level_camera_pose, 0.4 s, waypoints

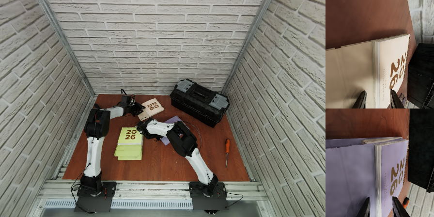R 34 824 480, 60 62 51, 51 -78 36, 32. L -152 850 688, 63 60 49, 51 -80 33, 31. Camera 876, 1 77 63, 100 -1 0
R509706370560562551551422536032 L462712422563560549551420533031

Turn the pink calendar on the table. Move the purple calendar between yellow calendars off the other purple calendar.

R509708371559563551551422536031 L464715422563560549551420533030
